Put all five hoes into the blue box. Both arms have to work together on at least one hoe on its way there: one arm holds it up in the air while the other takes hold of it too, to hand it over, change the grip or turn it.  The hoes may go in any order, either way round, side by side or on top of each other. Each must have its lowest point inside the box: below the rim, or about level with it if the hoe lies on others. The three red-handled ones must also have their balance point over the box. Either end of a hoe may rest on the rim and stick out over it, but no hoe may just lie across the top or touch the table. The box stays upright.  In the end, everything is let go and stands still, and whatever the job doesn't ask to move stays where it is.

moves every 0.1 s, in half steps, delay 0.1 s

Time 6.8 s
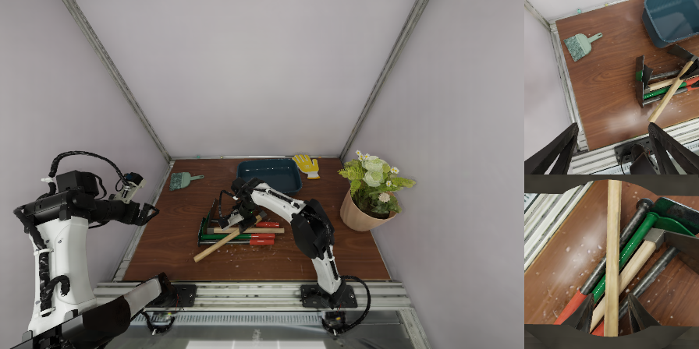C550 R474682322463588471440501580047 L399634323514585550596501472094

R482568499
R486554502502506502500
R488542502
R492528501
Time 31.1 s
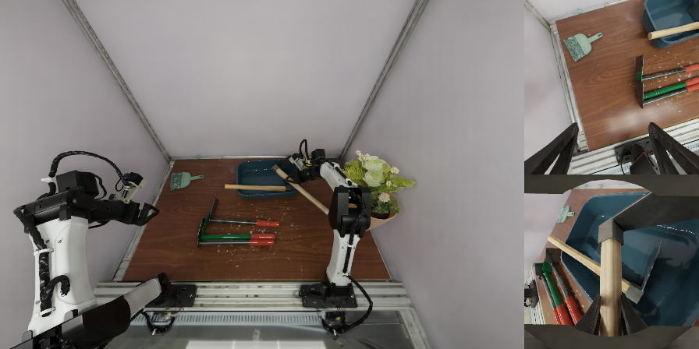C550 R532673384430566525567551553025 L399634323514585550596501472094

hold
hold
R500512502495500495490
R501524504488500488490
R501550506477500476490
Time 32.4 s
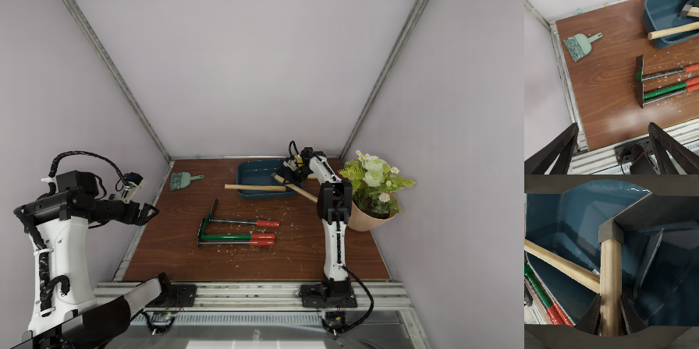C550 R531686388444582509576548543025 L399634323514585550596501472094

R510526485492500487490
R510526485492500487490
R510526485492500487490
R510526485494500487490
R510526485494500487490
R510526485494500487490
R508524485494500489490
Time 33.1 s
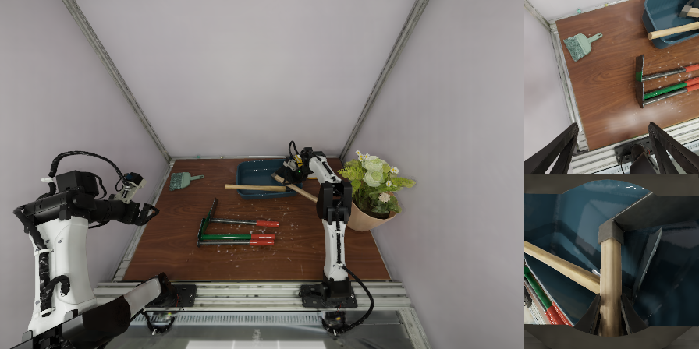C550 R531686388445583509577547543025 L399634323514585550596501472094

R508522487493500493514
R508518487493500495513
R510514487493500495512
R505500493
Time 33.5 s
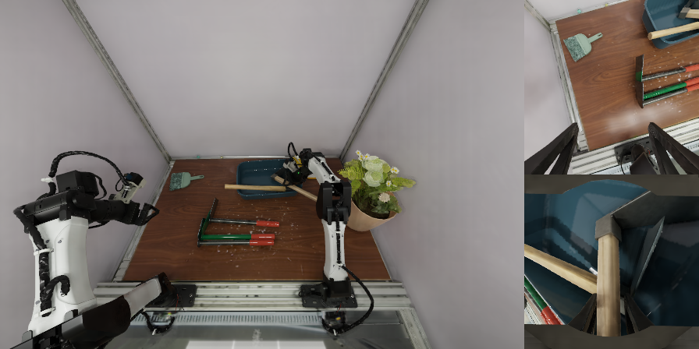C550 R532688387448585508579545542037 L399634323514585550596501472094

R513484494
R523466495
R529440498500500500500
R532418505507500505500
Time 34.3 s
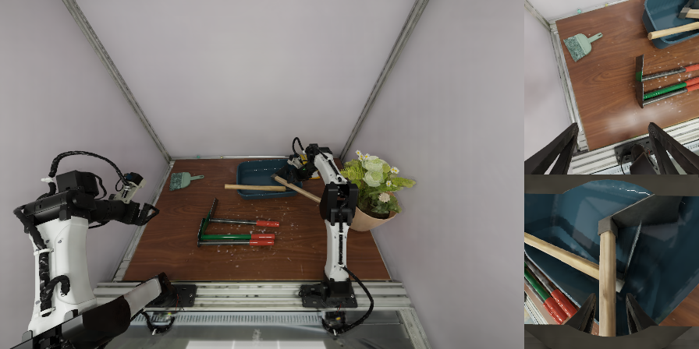C550 R538679386450586511579541546042 L399634323514585550596501472094

R455386475552474518500
R436418466546470515500
R436448470536470513500
R430468465530470513500
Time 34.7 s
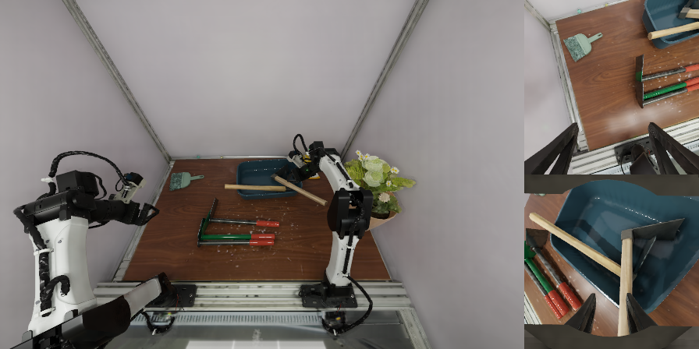C550 R534667379445581521572533561042 L399634323514585550596501472094

R430474465529470512500
R428476455527470510500
R422472454529470510500
R422470452529468510500
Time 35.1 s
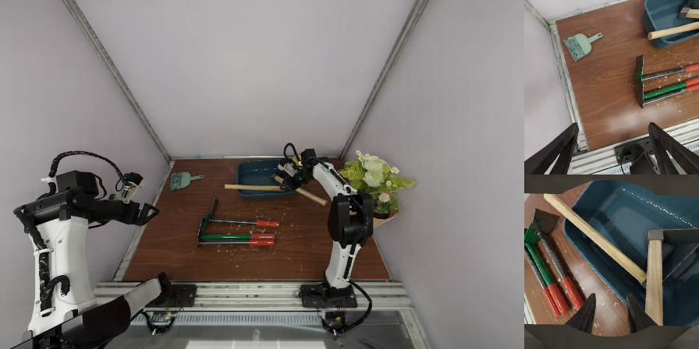C550 R525671370442580517562528573042 L399634323514585550596501472094

R426472453527470510500
R447468476523478511500
R447472474521478511500
R442476469521478511500
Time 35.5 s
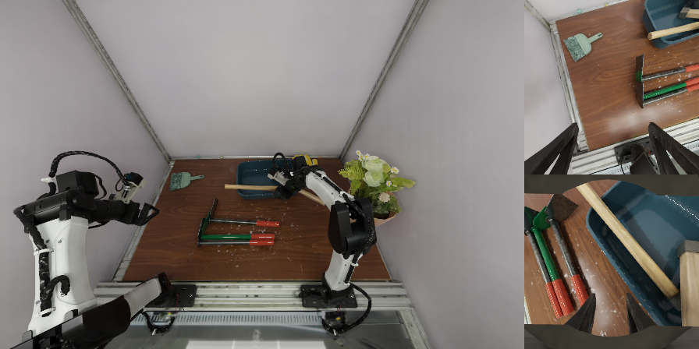C550 R515672361440579514550522583042 L399634323514585550596501472094

R432482452521474511500
R442474465519478511500
R444472469521478511500
R444474469521478511500
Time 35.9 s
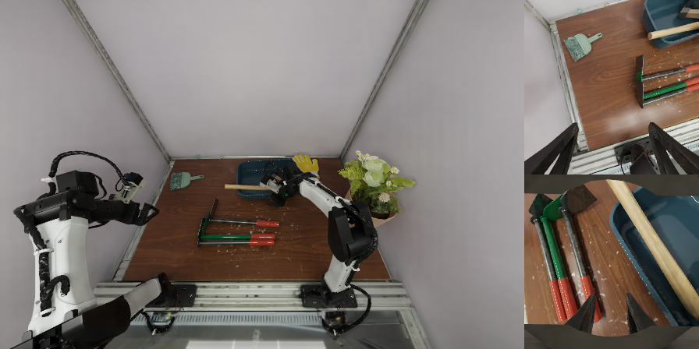C550 R507675353439578511539518590042 L399634323514585550596501472094

R436484454521474509500
R446478466517480509500
R448480470517480509500
R448484472519480509500
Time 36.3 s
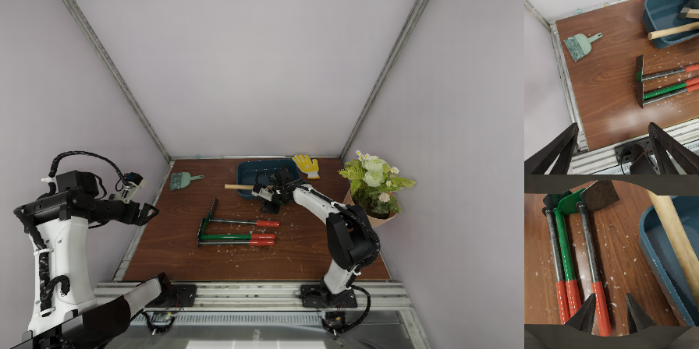C550 R499677345437578506527514595042 L399634323514585550596501472094

R445490463519478507500
R450486468517482509500
R460488482517484509500
R470490496517488509500
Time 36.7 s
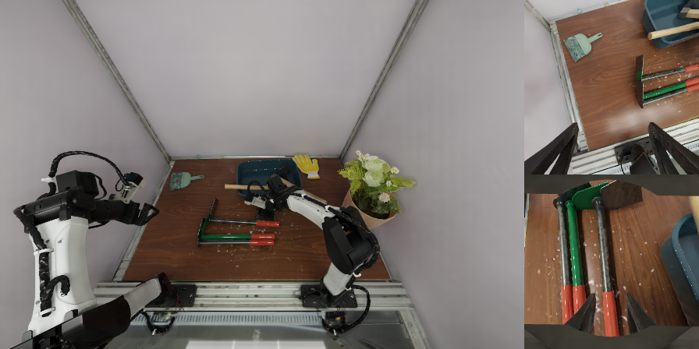C550 R492681338437578503516510598042 L399634323514585550596501472094

R474496498515490508500
R474496496513490508500
R476496496511490508500
R478494501509492509500
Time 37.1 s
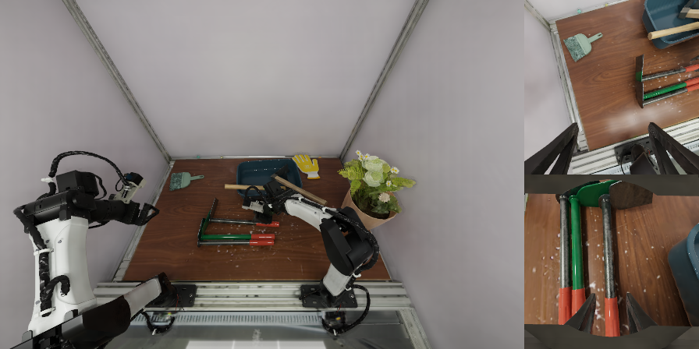C550 R490684336437578503511505599042 L399634323514585550596501472094

R480496501507494509500
R480500499505494507500
R480502497503492507500
R480502499503494507500
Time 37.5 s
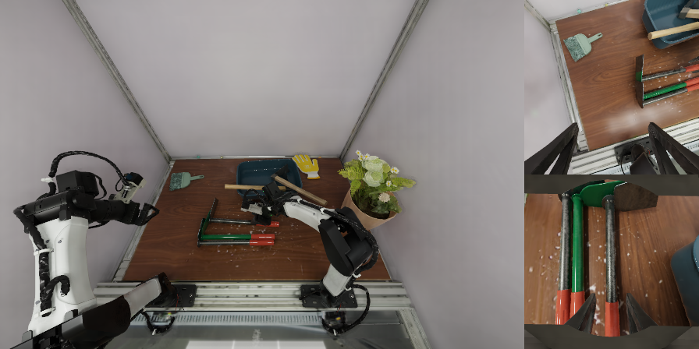C550 R488685335436577504508502600042 L399634323514585550596501472094

R484500500501496506500
R488498500501498506500
R490494502
R489492504
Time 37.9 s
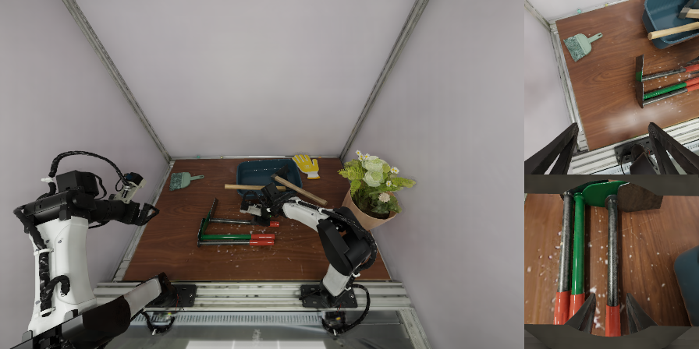C550 R488686335436577503506501600042 L399634323514585550596501472094

R489492504
R489492504
R490492502
R491492503
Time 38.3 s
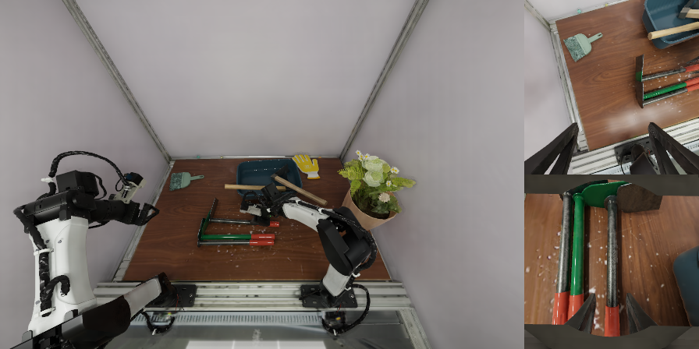C550 R487686335436576504506500600042 L399634323514585550596501472094

R492492501
R494492499
R494492501
R496492501
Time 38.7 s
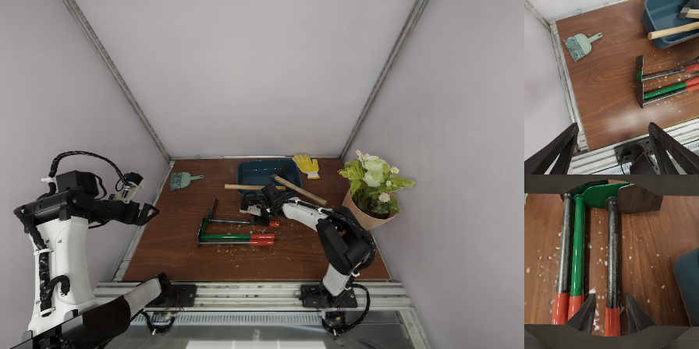C550 R487686335435576503506501600042 L399634323514585550596501472094

R495494503
R497494504
R497496504
hold
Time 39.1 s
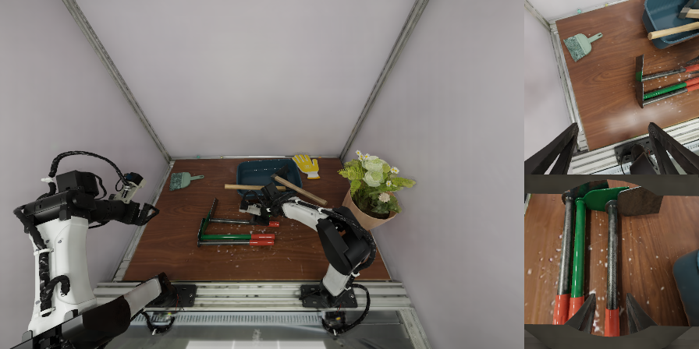C550 R486685335434575503505501600042 L399634323514585550596501472094

hold
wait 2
R496514501
R492526501
R486544502
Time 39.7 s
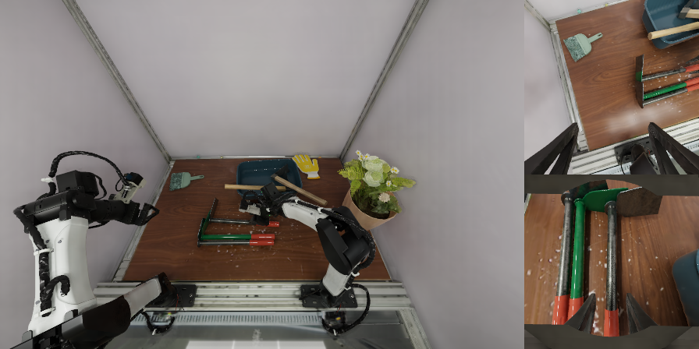C550 R486685336434575503506501600042 L399634323514585550596501472094

R482556501
R484562500
R488564498
R494552499
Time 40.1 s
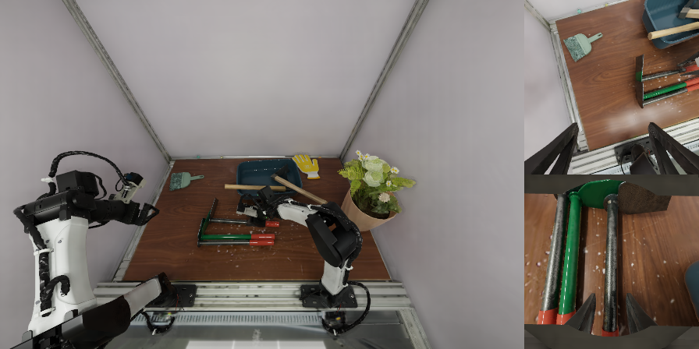C550 R482692336433574502504501600042 L399634323514585550596501472094

R496542501
R502528500
R506522499
R512518498501502494500
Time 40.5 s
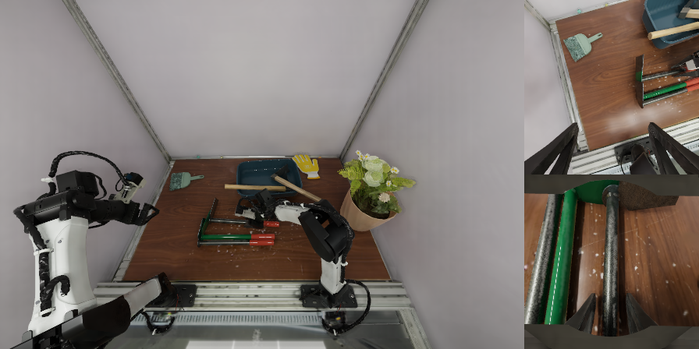C550 R479697336432574502504501600042 L399634323514585550596501472094

R513518496499502494500
R515520494499502494500
R515520494499502494500
R513518494499502494500
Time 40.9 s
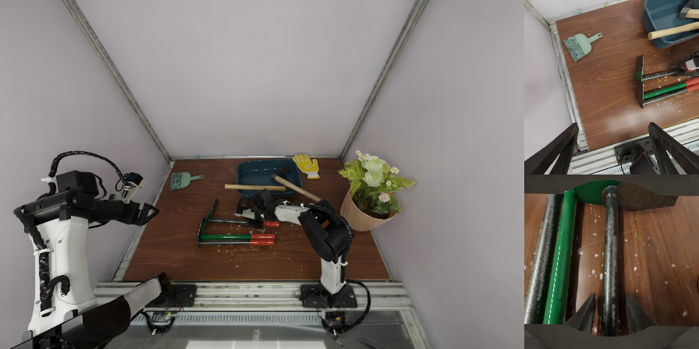C550 R479697336432574503504501600042 L399634323514585550596501472094

R510512498
R506506501
R504502501
R502502500500500498460
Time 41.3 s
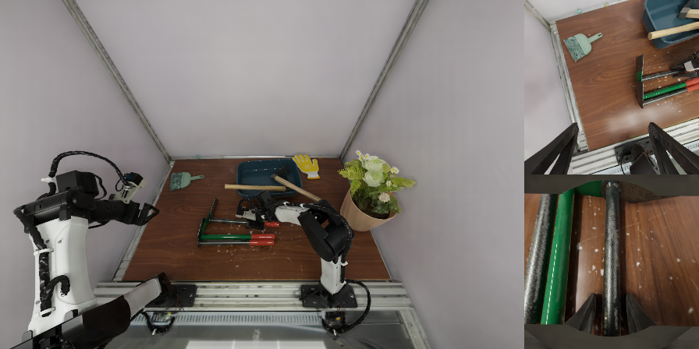C550 R481699336434575503505501600042 L399634323514585550596501472094

R502502500500500500460
R500502500500500500478
R500502500500500500478
R500490498500500500478
R500478498
R500432498
R502384498
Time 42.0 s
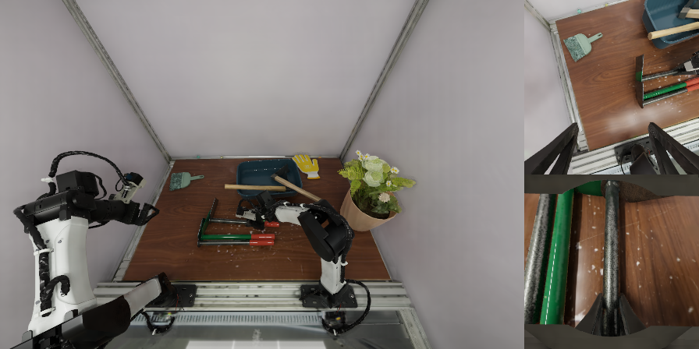C550 R481699336434575503505501600022 L399634323514585550596501472094

R500340500
R493354505505498507490
R482332510510496514490
R480318509512496516490
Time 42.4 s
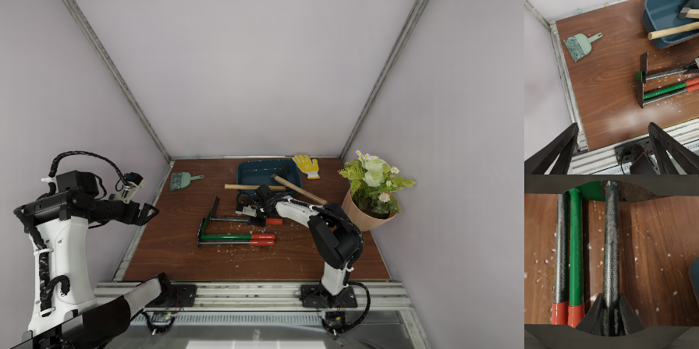C550 R484688334440580500507506600022 L399634323514585550596501472094

R481344507512496516490
R481324507513496520490
R483358504513496520490
R484386502511496518490
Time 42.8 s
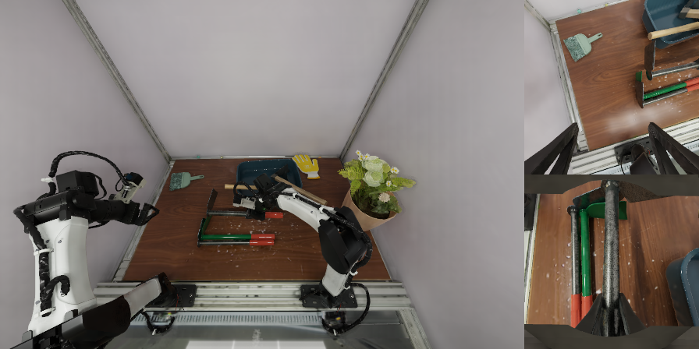C550 R483674335441581499507506600022 L399634323514585550596501472094

R482408499513496520490
R482420501513496520490
R478416509515496522490
R476416511517496523490
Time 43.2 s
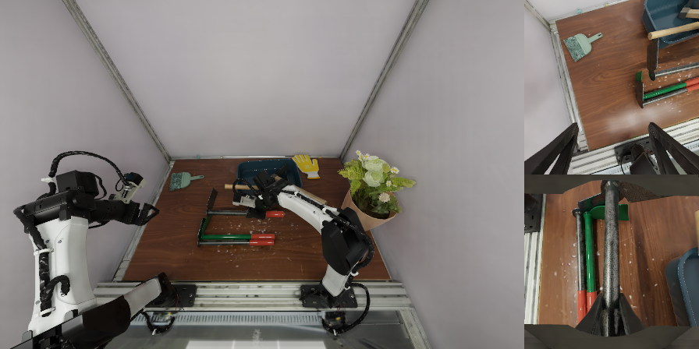C550 R484671334442582498508508599022 L399634323514585550596501472094

R476420511517496523490
R478434509513496520490
R483460506508496515490
R487488504503496509490
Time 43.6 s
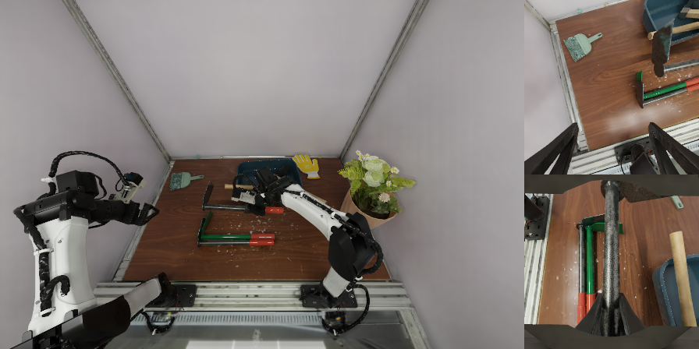C550 R482661335436577503506501600022 L399634323514585550596501472094

R494506501
R520510517496510497490
R544510533492520497490
R566508546490530497490
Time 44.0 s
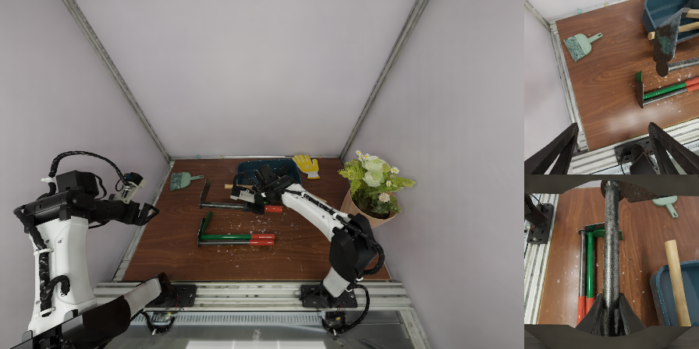C550 R482660336434575504506501600022 L399634323514585550596501472094

R583506553488536496490
R577506542488534496490
R576504534486532496490
R576508530484534496490
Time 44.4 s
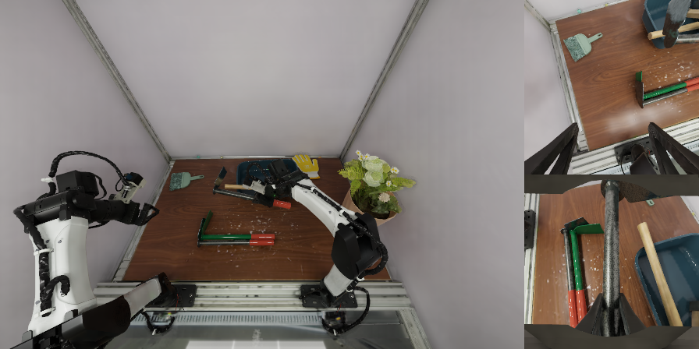C550 R492658346434574513523503597022 L399634323514585550596501472094

R573510525484532496490
R578510530484534496490
R582508532484536496490
R576508530484534496490
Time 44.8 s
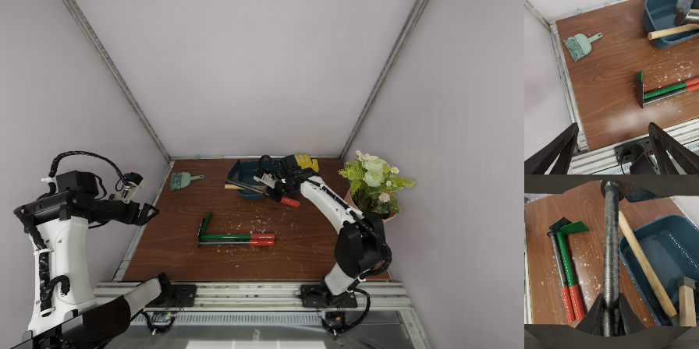C550 R503658353437575520538508592022 L399634323514585550596501472094

R576504534484534496490
R577500538486536496490
R571498539489534494490
R574506543487536494490
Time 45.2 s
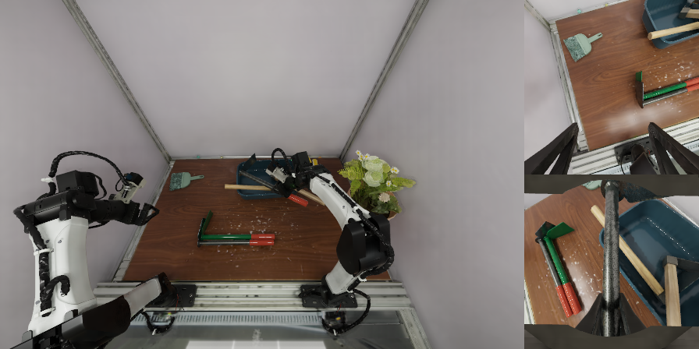C550 R514657359440575526553513584022 L399634323514585550596501472094

R573518541485534494490
R569528539483532491490
R554534528483526491490
R543544521483524491490
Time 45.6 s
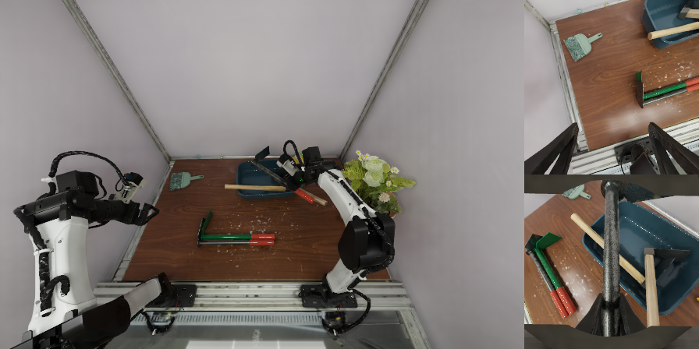C550 R524654365443575534565516575022 L399634323514585550596501472094

R534548515485522492490
R532550515487520492490
R528554514487518490490
R530558517489518490490
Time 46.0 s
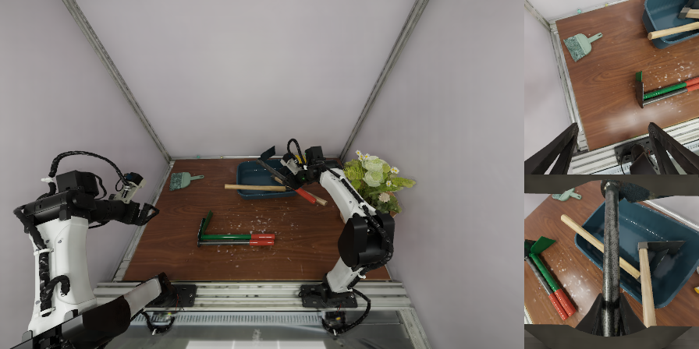C550 R527655367445576535570519569022 L399634323514585550596501472094

R530560515487518490490
R530562513487516490490
R530560513489516490490
R529558510489514490490
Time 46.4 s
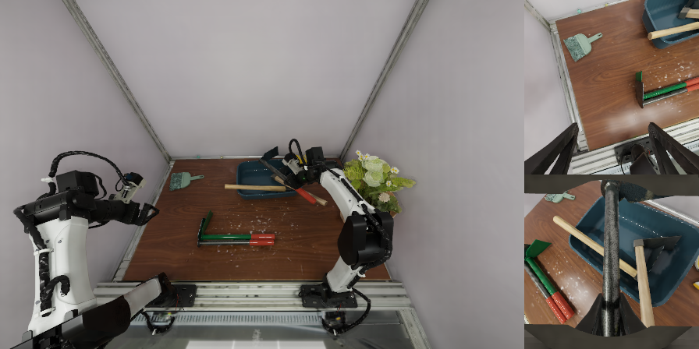C550 R528658369447576537573520565022 L399634323514585550596501472094

R525552508489512490490
R521546507491510491490
R519544505491508491490
R519544505494508489490
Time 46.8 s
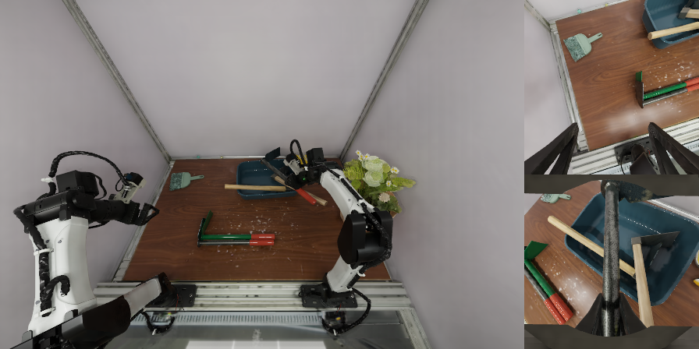C550 R529659369448577537575521563022 L399634323514585550596501472094

R520544503492508489490
R520544503492508489490
R516540500491506491490
R512528500495504493490
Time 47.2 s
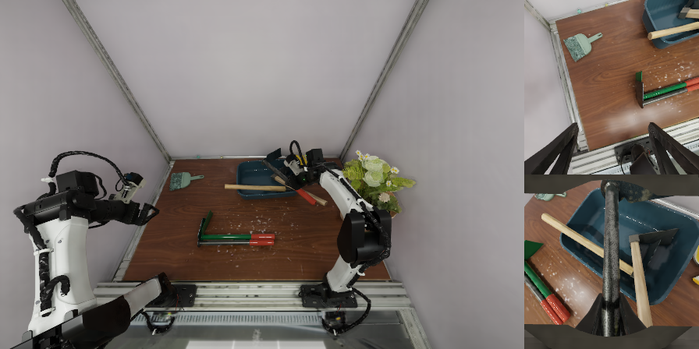C550 R531662370450579537577520561022 L399634323514585550596501472094

R506512499
hold
R498492502
R498492502
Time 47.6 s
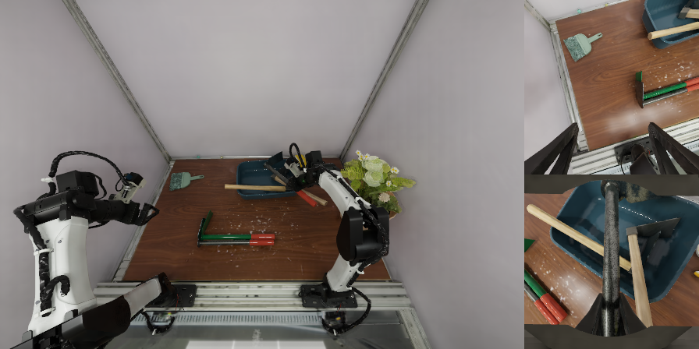C550 R532665370453581536578519559022 L399634323514585550596501472094

R498494500
R498494500
R498494500
R498494500
R498494500
R498494500
R498494500
R497506506496498499490
R496520512490498497490
R494548515479498493490
R492578515470498487490
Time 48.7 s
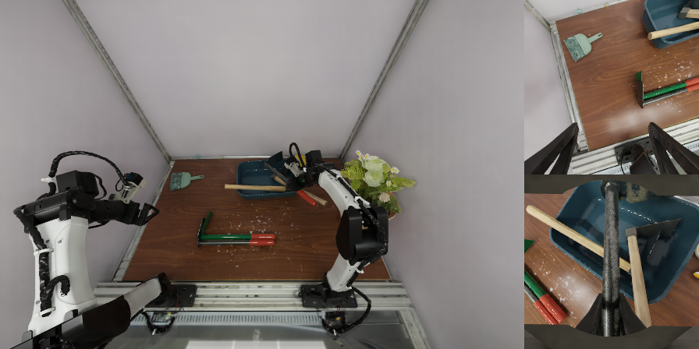C550 R532666371453581535578519559022 L399634323514585550596501472094

R495570503471498488490
R497562491473498488490
R498546490477500489490
R496536497483500491490
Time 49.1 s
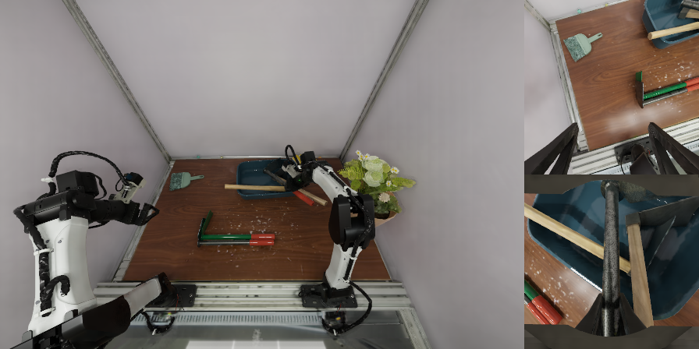C550 R531676373457587525579523557022 L399634323514585550596501472094

R496538499485500492490
R497540491487500494490
R499536490487500494490
R499528490491500495490
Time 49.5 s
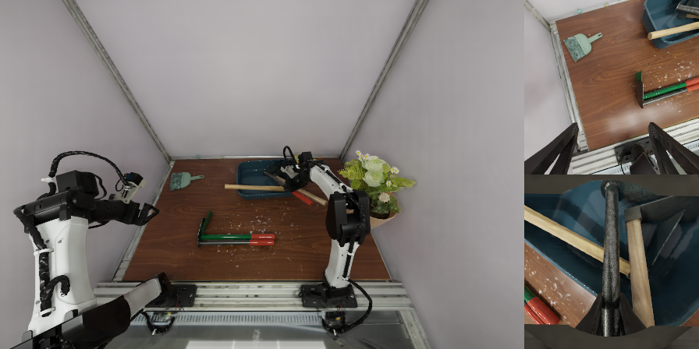C550 R531679374458588522579524556022 L399634323514585550596501472094

R499524490491500495490
R499522490491500495490
R498522490490500497490
R498522490490498497490
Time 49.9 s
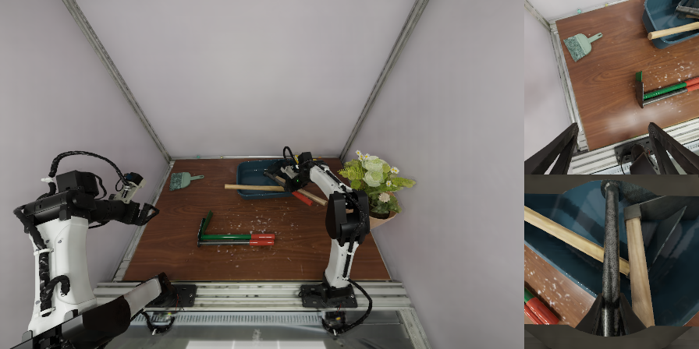C550 R531680374459588522580524556022 L399634323514585550596501472094

R498522490490498497490
R499518490492498497490
R499508492494500497490
R501504492496500497514
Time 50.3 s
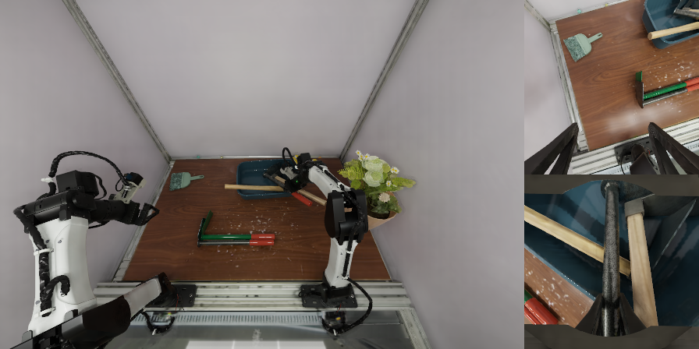C550 R531682374459589520580524555022 L399634323514585550596501472094

R501504492496500497511
R503502492496500497509
R506504489494500497500
R512488486494500497500
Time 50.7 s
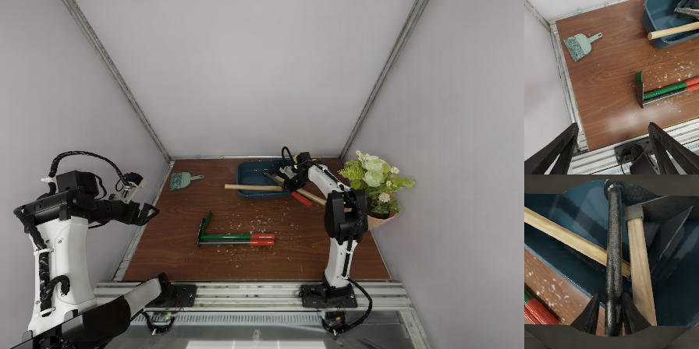C550 R530681375459589521579523556032 L399634323514585550596501472094

R518470487494500497500
R520442487
R518422485496496499500
R519396479496494499500
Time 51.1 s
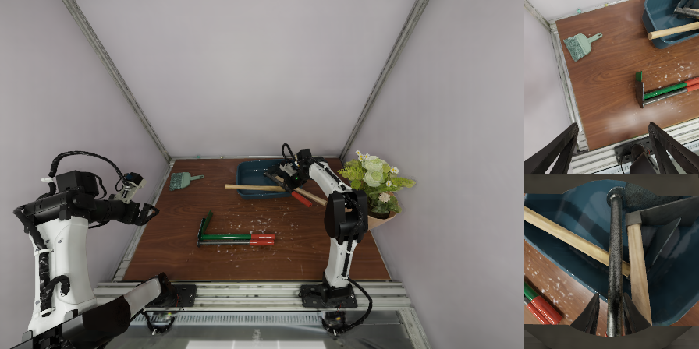C550 R530675376459589521579523557032 L399634323514585550596501472094

R521380471496492499500
R498386447498482502500
R477406422497472504500
R458464403493468505500
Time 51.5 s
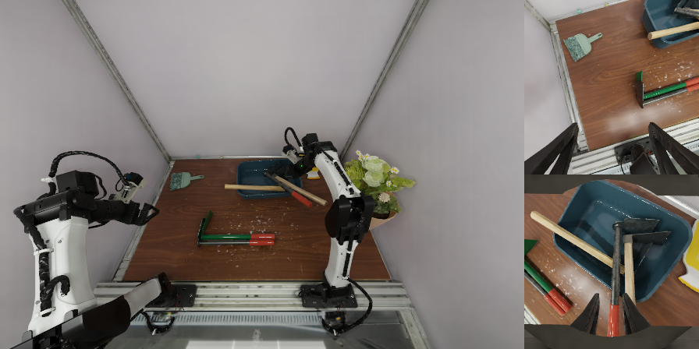C550 R531655376458587526576519562032 L399634323514585550596501472094

R442496402497466506500
R435518407501466506500
R456520441503476505500
R458524455507478505500
